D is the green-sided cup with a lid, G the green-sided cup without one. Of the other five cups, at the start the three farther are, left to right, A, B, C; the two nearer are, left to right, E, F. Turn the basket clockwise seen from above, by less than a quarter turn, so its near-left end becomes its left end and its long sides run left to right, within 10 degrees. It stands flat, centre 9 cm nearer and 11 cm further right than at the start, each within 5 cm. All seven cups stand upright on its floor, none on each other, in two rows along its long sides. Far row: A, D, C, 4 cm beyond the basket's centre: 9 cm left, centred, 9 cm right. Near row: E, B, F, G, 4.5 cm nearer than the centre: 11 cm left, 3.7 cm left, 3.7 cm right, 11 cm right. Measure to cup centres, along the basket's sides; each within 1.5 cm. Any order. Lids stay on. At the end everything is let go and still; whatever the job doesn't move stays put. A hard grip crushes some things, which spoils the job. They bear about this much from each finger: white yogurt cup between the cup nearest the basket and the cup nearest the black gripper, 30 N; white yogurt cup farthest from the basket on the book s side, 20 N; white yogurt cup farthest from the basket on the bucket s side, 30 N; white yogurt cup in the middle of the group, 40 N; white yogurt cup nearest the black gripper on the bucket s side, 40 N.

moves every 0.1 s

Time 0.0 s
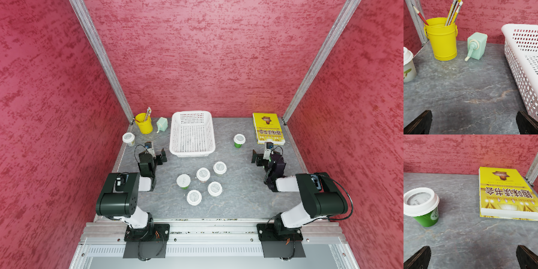C551 R592693382501531595600495501093 L439694383492532594599497510094

R494491506497496500500 L504488501498500499467
R489482511493491500500 L507475502496501498467
R479474521489484500500 L520460508489502495482
R472470527486478500500 L529454512483503493500
R466487527480473498500 L537478510473504491500
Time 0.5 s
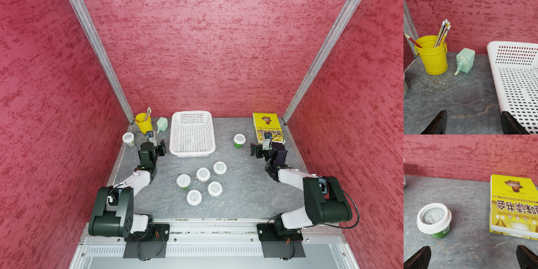C551 R586682391488537592599495515093 L447675389498534594600493504061

R463504524474469497500 L538509502464504491500
R461518521471467494500 L532534495461503492500
R461523518470467493500 L528541493463503493500
R464521513473469492500 L520537491471502494500
R465517509476470492500 L517528492479502495500
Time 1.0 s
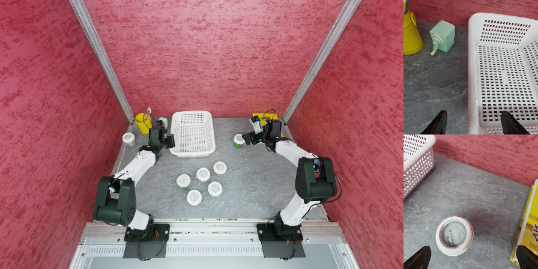C551 R574682407464562570588497548093 L459679391507564576599486503061

R470517503479473492500 L510518493487501496500
R471517499482476493500 L506510495492500498500
R476517494485480495500 L503503498496499498500
R481516493488484496500 L502499500
R487511491491489498500 L502499502
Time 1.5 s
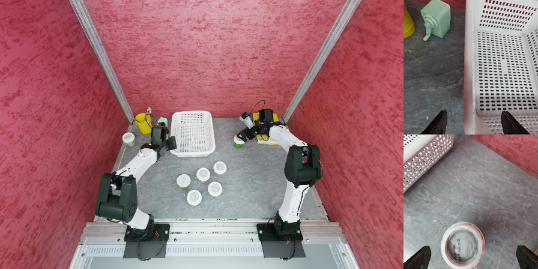C551 R567687412456574551575499566093 L461683389509571570599484503061

R491506492494492499500 L502499502
R492502492496494501500 L502498502
R492499495498495501500 L502498502
R492499497499496502500 L502498502
R492498498499496502500 L502498502
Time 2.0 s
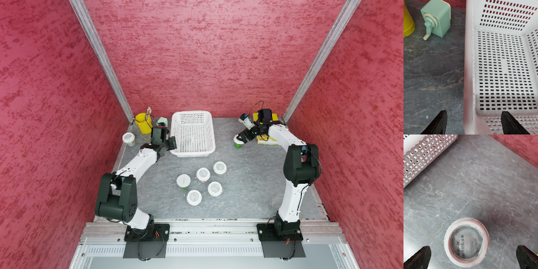C551 R567689410456578545573501569093 L461683389509571570599483504061

R492498498499497502500 L502498502
R493498499499497502500 L501498502
R493498499499497502500 L501500501
R493498499499497502500
R492498499499497502500
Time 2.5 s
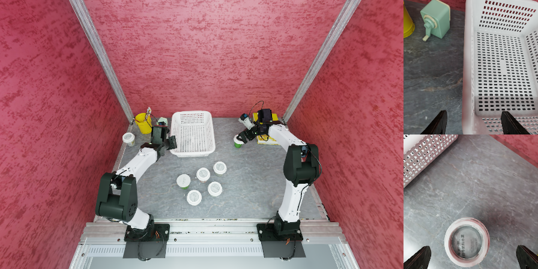C551 R567689410456578545572501569093 L461683390509571570598483504061

R493498499499497502500
R493498499500497502500
R494499498499497501500
R494499498500497501500
R495499498
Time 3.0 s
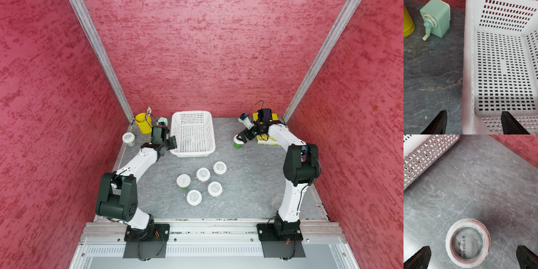C551 R566688410455577545572501569093 L461683390509571570598483504061

R495499499
R495499499
R495499499
R495499499
R495499499
R495500499
R496500499
R498500499
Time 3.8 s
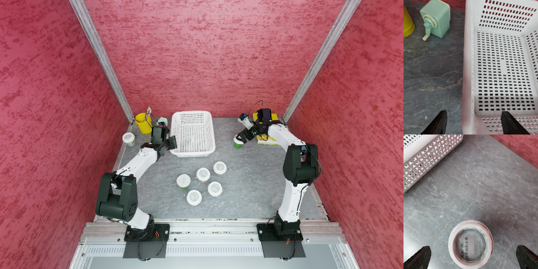C551 R565688410454577544570502571093 L461683390509571570598483504061

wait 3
L500499499
L500498497
L500510501
L501522505
L502533510
L502540512
L501529511502501500495
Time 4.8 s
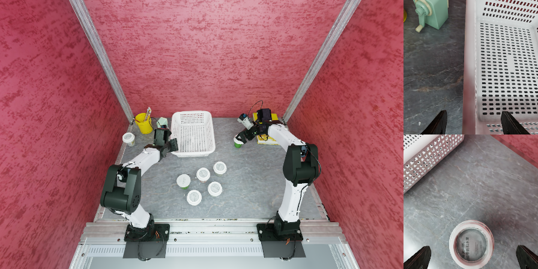C551 R565688410454577544570502571093 L461693392509574567599484505060

L501516510504501500495
L501503508505501500494
L500500505504500500494
L499502502503500500494
L499503500502500500494
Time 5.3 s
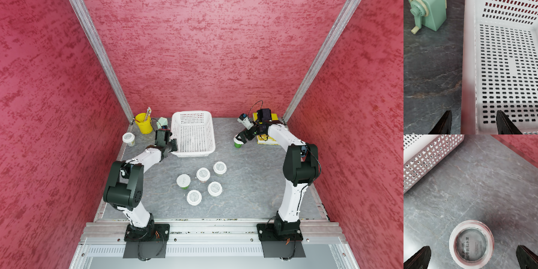C551 R565688410454577544570502571093 L462695394510571569598483504049

L499504499501500500494
L499505498500500500494
L499505498500501501494
L499505498500501501494
L499505498500500501494
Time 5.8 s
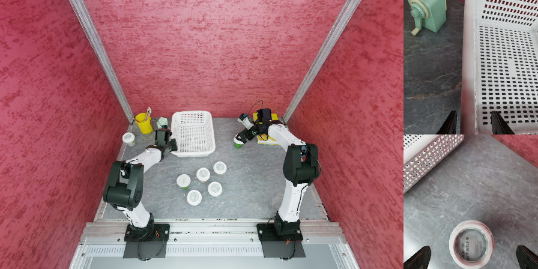C551 R565688410454577544570502571093 L462694395510571570598483504040

L498505498500500500494
L499505498500500500494
L499505498500500500494
L499505498500500501494
L498505498500500501494
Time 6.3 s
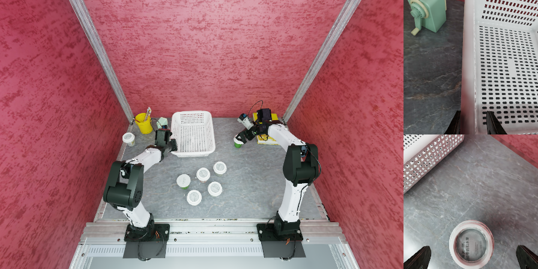C551 R565688410454577544570502571093 L462694395510571570598483504028

L499505498500501501494
L499505498500501500494
L499505498500501500494
L499505498500500500494
L499505498500500501494
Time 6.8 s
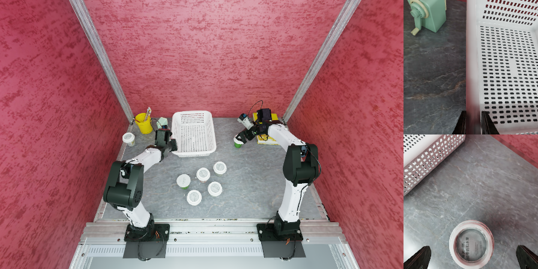C551 R565688410454577544570502571093 L462694395510571570598483504017

L499505498500500501494
L498505498500500501494
L499505498500501500495
L499505498500501500495
L499505498500500500495
L499505500500503501507
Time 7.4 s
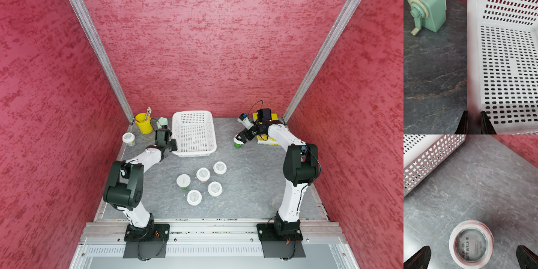C551 R565688410454577544570502571093 L462695395510571570598483504015

L498505502500506501500
L497505505500512501500
L498505508500517501500
L498505511500521501500
L499505512500524502500
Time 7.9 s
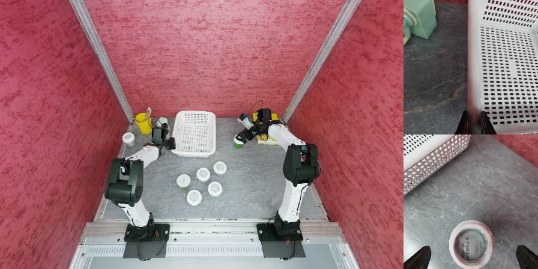C551 R565688410454577544570502571093 L461695399520570568598481491015

L502505512500527502500
L504505511499529502500
L506506510499529502500
L507506509499529502500
L509506506500527502500
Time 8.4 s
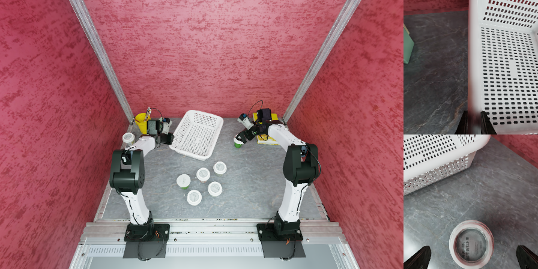C551 R565688410454577544570502571093 L461694406537570561592481466015

L509506504500525502500
L508506502499521502500
L506506501499519501500
L504506499499515501500
L502507497499512501500
